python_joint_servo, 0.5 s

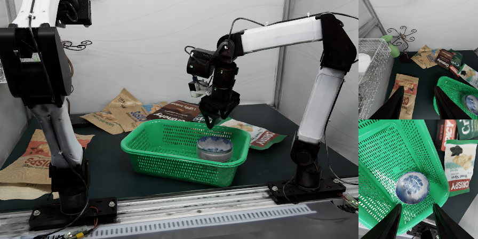R joints 58 80 68 -67 17 22, 185 -100 164, 34 -2 -94, 53 -82 21, 58. L joints -4 65 102 -68 0 0, 277 293 440, 85 -4 -52, -5 -100 0, 56. Camera -674 168 507, 92 -16 -36, -17 -98 0
right.servo_j([1.011, 1.403, 1.178, -1.170, 0.302, 0.384])
right.gripper.move(0.058)
left.servo_j([-0.070, 1.140, 1.775, -1.186, -0.007, -0.003])
left.gripper.move(0.056)

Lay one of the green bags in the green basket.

right.servo_j([0.648, 1.187, 1.020, -1.129, 0.135, 0.133])
